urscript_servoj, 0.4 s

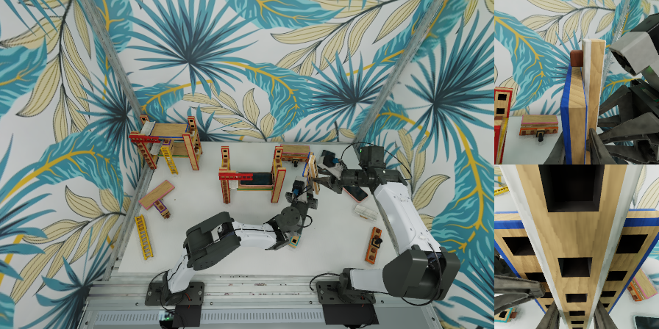R joints -5 78 73 -48 -51 -63, 335 -204 268, 43 74 -51, 90 -37 23, 31. L joints -69 119 73 65 -45 -2, 307 -162 281, 90 -38 22, -43 -86 27, 21. Camera -114 65 896, 62 -2 -78, -1 -100 2
servoj([-0.0821, 1.3541, 1.2738, -0.8458, -0.8839, -1.0943]) # right
rq_move(170) # right
servoj([-1.2129, 2.0698, 1.2775, 1.1301, -0.7819, -0.0363]) # left
rq_move(198) # left

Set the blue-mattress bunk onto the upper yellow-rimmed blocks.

servoj([-0.0813, 1.3530, 1.2748, -0.8439, -0.8833, -1.0907]) # right
rq_move(255) # right
servoj([-1.2096, 2.0694, 1.2809, 1.1351, -0.7821, -0.0374]) # left
rq_move(255) # left
